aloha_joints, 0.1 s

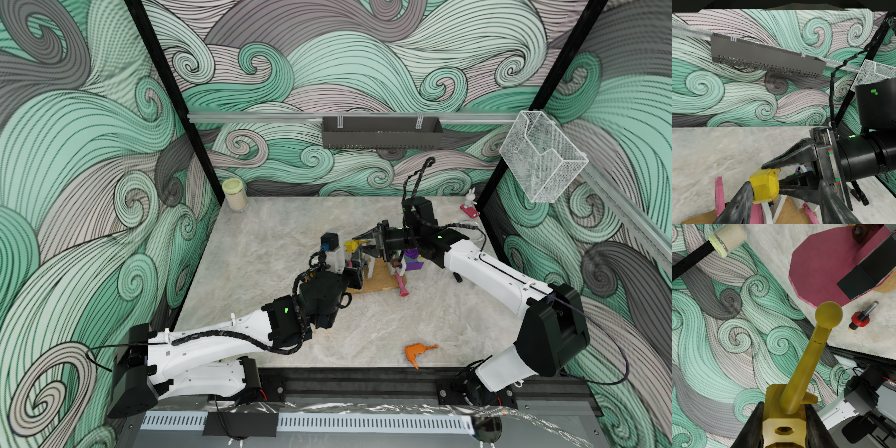R joints 29 90 71 -15 -45 102, 317 13 252, 17 90 -40, -64 -20 -74, 27. L joints -67 63 47 11 -47 -19, 246 38 329, 94 -33 -6, -31 -92 25, 50. Camera -132 66 861, 65 1 -76, 1 -100 0
[-1.170, 1.106, 0.822, 0.187, -0.826, -0.331, 0.52, 0.505, 1.578, 1.244, -0.259, -0.779, 1.773, 0.29]

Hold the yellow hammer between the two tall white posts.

[-1.197, 1.120, 0.762, 0.289, -0.886, -0.379, 0.51, 0.479, 1.520, 1.221, -0.152, -0.830, 1.801, 0.00]
